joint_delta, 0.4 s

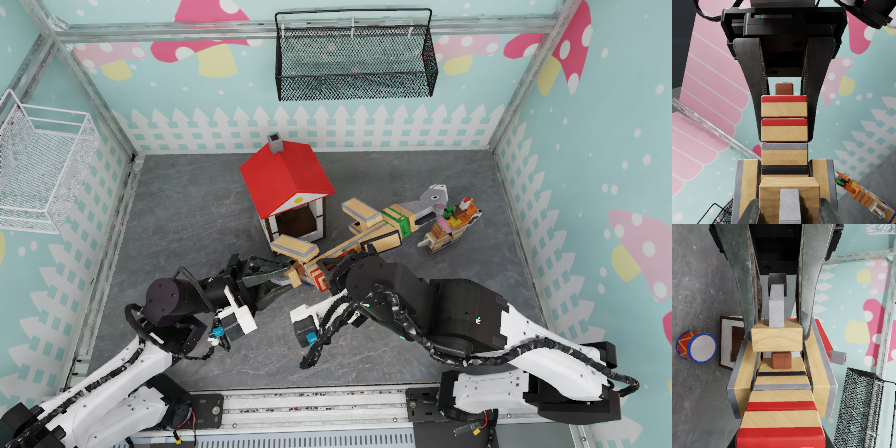R joints 72 70 96 -62 23 -68, 158 -30 391, 60 59 -54, 46 30 84, 31. L joints -36 55 30 49 46 43, 166 36 359, 9 -96 28, -47 -29 -83, 30. Camera -105 -27 986, 51 -3 -86, -3 -100 2

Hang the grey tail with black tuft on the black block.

R501502504495497503469 L500500505499499501470
